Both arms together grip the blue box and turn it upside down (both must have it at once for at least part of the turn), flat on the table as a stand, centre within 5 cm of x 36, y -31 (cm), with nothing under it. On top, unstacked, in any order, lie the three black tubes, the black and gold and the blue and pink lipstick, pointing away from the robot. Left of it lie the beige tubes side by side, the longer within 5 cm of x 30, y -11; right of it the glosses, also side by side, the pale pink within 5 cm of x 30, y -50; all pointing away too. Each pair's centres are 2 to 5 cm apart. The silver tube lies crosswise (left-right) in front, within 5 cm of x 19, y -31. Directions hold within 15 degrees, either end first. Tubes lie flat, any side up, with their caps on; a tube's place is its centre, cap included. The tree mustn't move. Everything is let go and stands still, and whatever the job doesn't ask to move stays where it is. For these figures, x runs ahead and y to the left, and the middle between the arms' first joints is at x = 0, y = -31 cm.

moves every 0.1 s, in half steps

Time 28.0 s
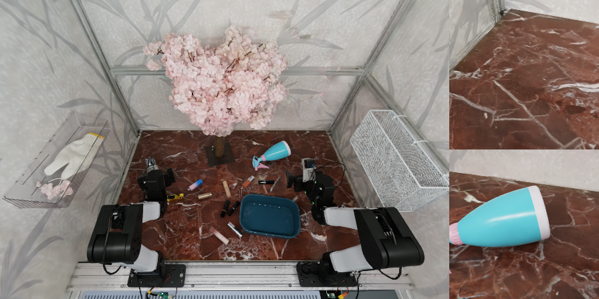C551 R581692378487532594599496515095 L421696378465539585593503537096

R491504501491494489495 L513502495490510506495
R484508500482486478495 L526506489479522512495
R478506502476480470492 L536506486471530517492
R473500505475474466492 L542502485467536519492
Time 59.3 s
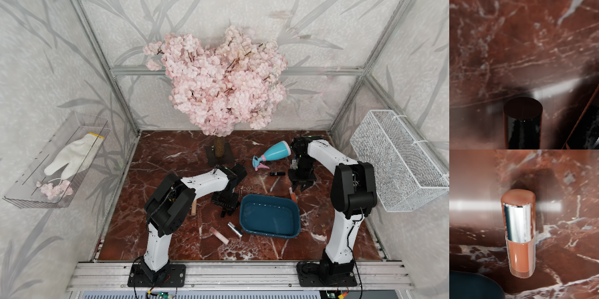C551 R580706359500597475600500499031 L499718345499600499594500465029

L497528495
L497522495
L495516496
L494510494
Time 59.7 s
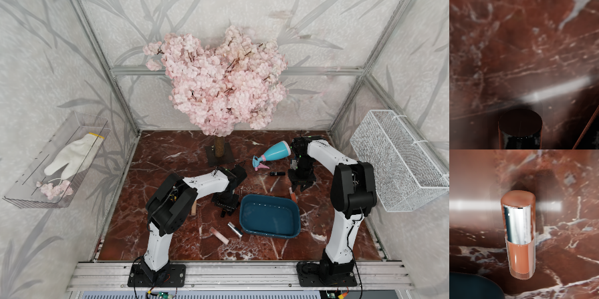C551 R580706359500597475600500499031 L500721345499600499594500465029

L493508492
L491508493497498502495
L490508492497498502495
L491508493497498502492
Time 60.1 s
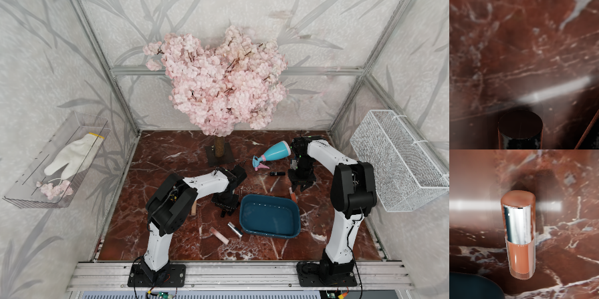C551 R580706359500597475600500499031 L499721345499600499594500465024

L494506494498498501492
L497502499498498501492
L498500501500498500492
L498500501500498500495
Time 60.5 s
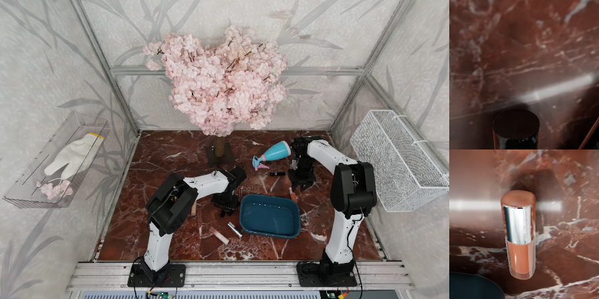C551 R580706359500597475600500499031 L499722344499600499594501465019

L500500500500498500495
L500478500500498500506
L500456500
L500434500
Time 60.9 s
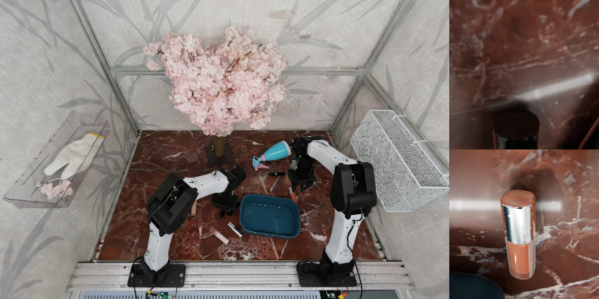C551 R580706358500597475600500499031 L499721344498600498594501465019

L502414503
L505424504
L502440503
L500458500
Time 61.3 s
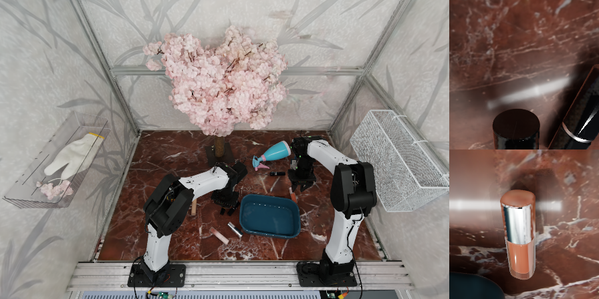C551 R580706358500597475600500499031 L499715344498600498594501466019

L500468500
L505468504
L506468506504500495500
L506470506504500495500
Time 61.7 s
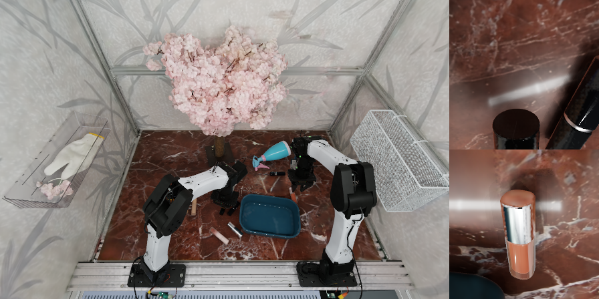C551 R580706358500597475600500499031 L499713344498600497594501466019

L506478506
L501490502
hold
hold
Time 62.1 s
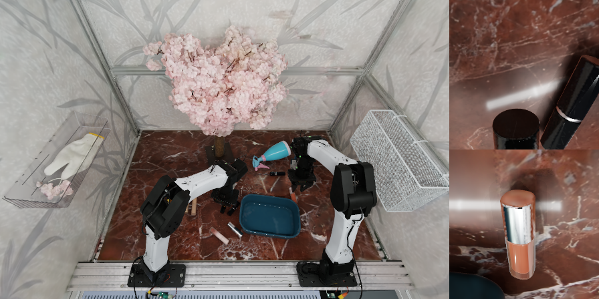C551 R580706358500597475600500499031 L499710344499600499594500466019

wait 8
L484484484500494500500
L466466469500488500500
L449452456500482500500
L441444451500480500500
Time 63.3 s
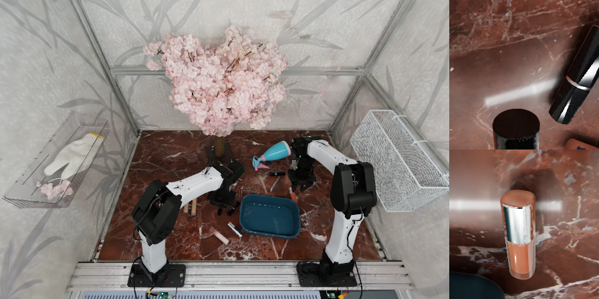C551 R580706358500597475600500499031 L495705340500600499595500469019

L434458446499476503500
L427474443498474504500
L425496440496474505500
L426508441498474504500
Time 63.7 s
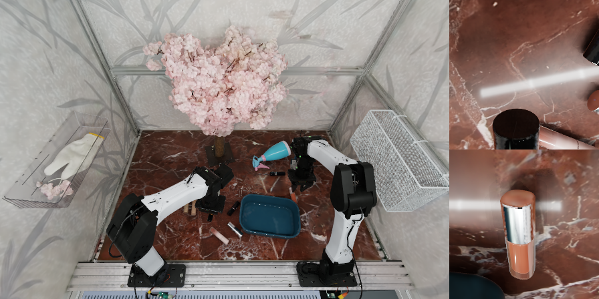C551 R580706358500597475600500499031 L485701331500600499598500479019

L431526445497474502500
L437538451498474501500
L451554464500474500500
L461566474502474499500
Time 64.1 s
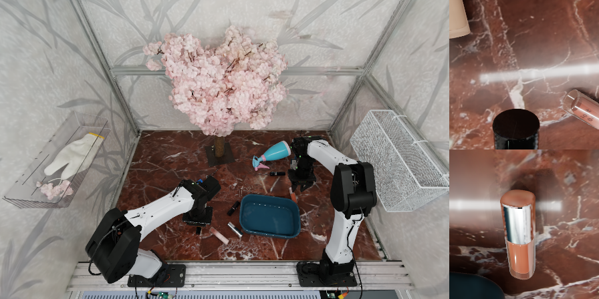C551 R580706358500597475600500499031 L474707321498600497599502490019

L481572491503478498500
L492574502505482497500
L505564513509488495500
L507560517507492496500
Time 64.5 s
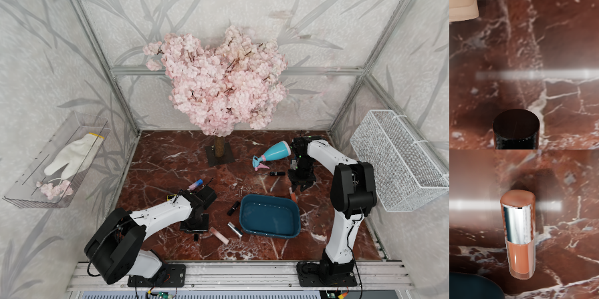C551 R580706358500597475600500499031 L471717318498600497600502496019

L509540516505494497500
L508524514503494498500
L504512511503496498514
L500508504500496500510
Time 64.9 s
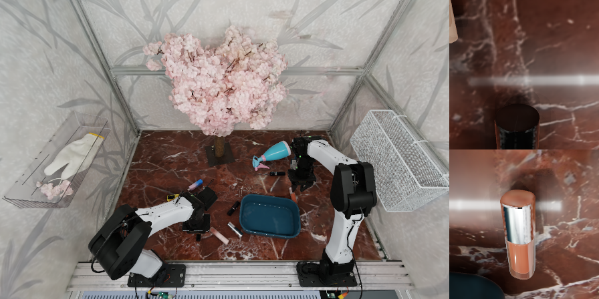C551 R580706358500597475600500499031 L472720320501600499600499497027

L498508501498496501505
L496508500
L495508499
L497506499
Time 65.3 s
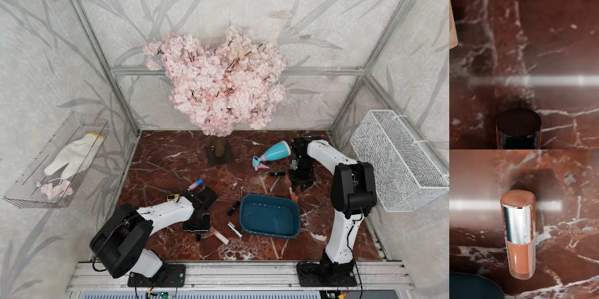C551 R580706358500597475600500499031 L472721320500600499600500499029

L497504499
L499476498
L499448498502502499500
L511426507508512490500
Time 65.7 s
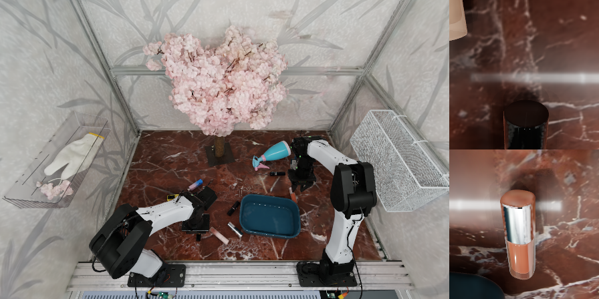C551 R580706358500597475600500499031 L472720319499600497600501499029

L526412520515524482500
L542430529519534477506
L552450534519540477506
L563466540521544476507
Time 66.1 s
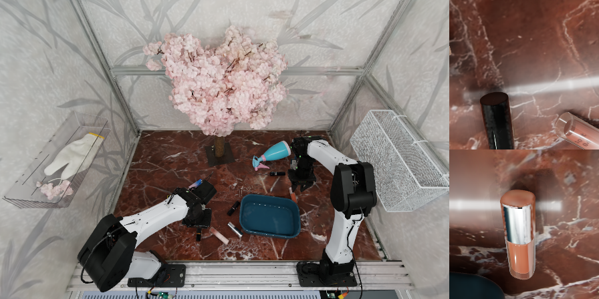C551 R580706358500597475600500499031 L476710323509599505599491487035

L575470549526546473500
L583470558530548473500
L587470561532548472500
L570472547526536478500
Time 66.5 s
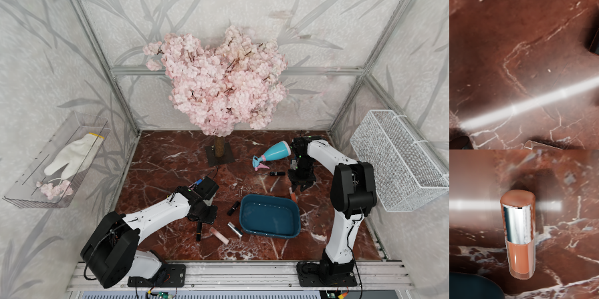C551 R580706358500597475600500499031 L484709330521597512594484469037

L569470546529534478500
L566470542527534479500
L566470542527532479500
L555472535523526484500
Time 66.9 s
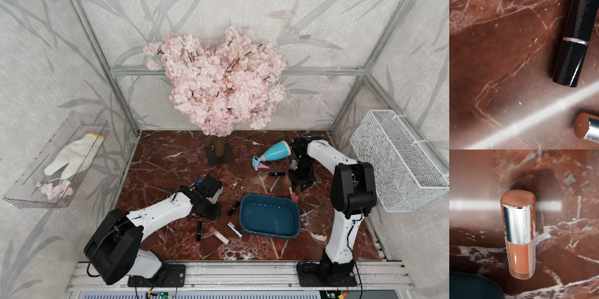C551 R580706358500597475600500499031 L490709334529594517588481457037

L554470533523524484500
L550470531521522485500
L549472529521522485500
L547472528520520486500
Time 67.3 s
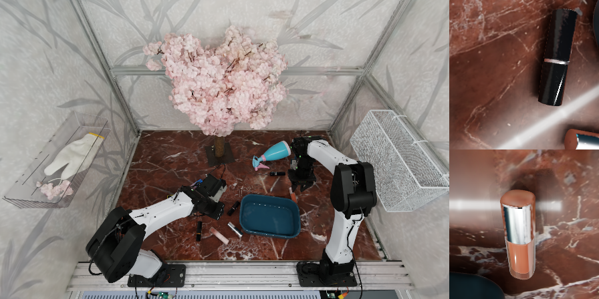C551 R580706358500597475600500499031 L493708336533592520585480451037

L546472527520520486500
L546472527518520487500
L545472525518520487500
L541472522516516488500
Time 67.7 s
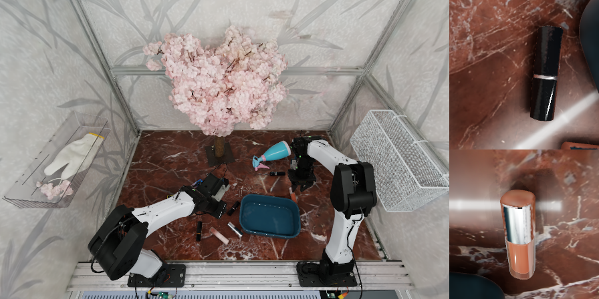C551 R580706358500597475600500499031 L496708338536591521582480446037

L536472518515514489500
L532472516513512490500
L530474515511510491500
L529474513511510491500
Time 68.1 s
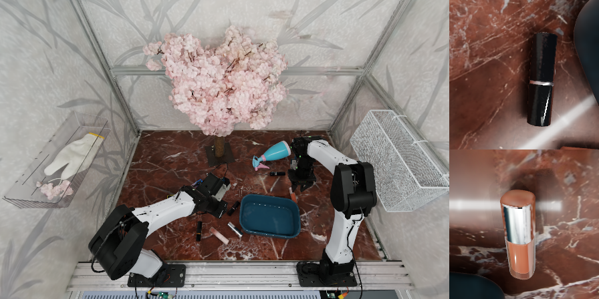C551 R580706358500597475600500499031 L497708339538590522581480445037

L529474513511510491500
L524476514509508492500
L517484509507506496500
L506494503
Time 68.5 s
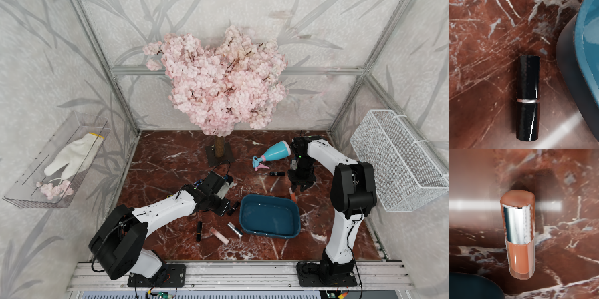C551 R580706358500597475600500499031 L500704341542588524578480440037

hold
hold
hold
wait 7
L509524504
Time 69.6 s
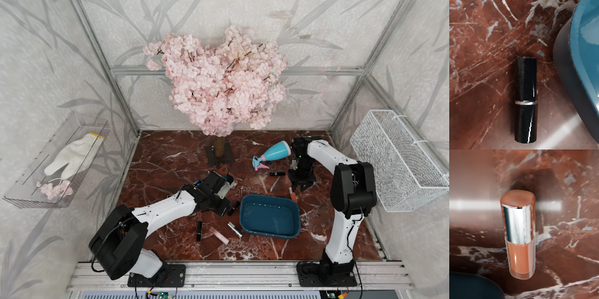C551 R580706358500597475600500499031 L501704341542587525577480440037

L520544511
L530562515
L532566518
L528552521
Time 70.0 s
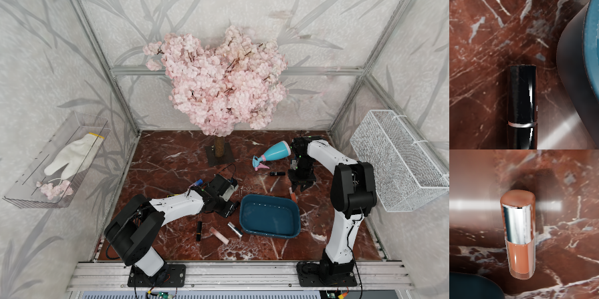C551 R580706358500597475600500499031 L504713341541589522576480438037

L525538523504494495500
L520526518504494495500
L515522514505494497500
L512522512
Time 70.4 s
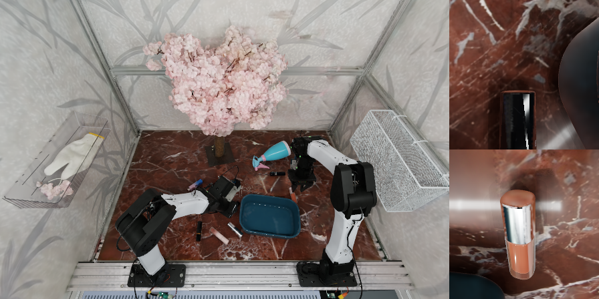C551 R580706358500597475600500499031 L508718344543587523576479438037

L508522509
L502518508
L499512505
L498506504500496500495
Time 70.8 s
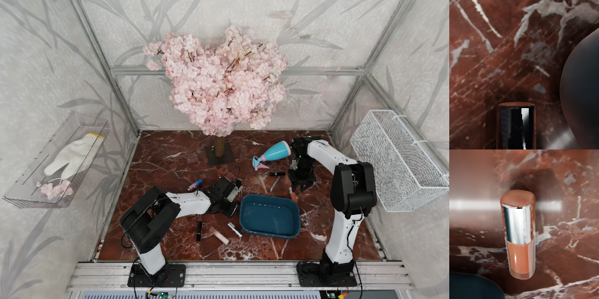C551 R580706358500597475600500499031 L509720345543587524576479438037

L497506502498496501495
L496508500498496501492
L494508501499496503492
L496506500499496503492
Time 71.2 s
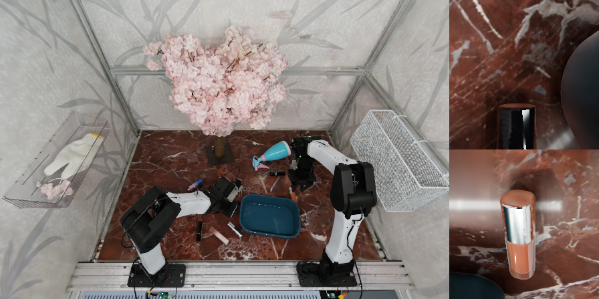C551 R580706358500597475600500499031 L509720345543587524576479439026

L496506500499496503492
L496504500500498500492
L497504499500500500492
L497504499500500500495
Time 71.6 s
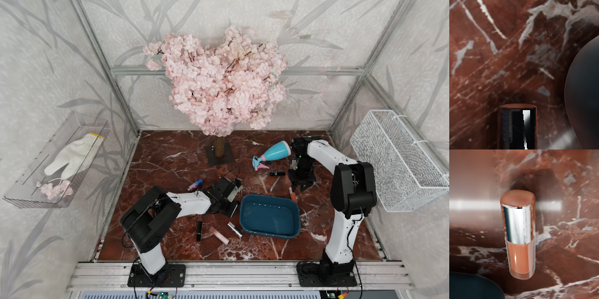C551 R580706358500597475600500499031 L509720345543587524577479440021

L497502499498500501495
L496480498498500501506
L497458499
L496436498
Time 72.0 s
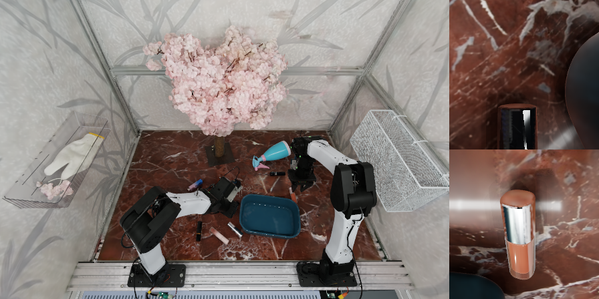C551 R580706358500597475600500499031 L509720344541588523577479440021

L500416500
L506422506
L506442506
L501468502
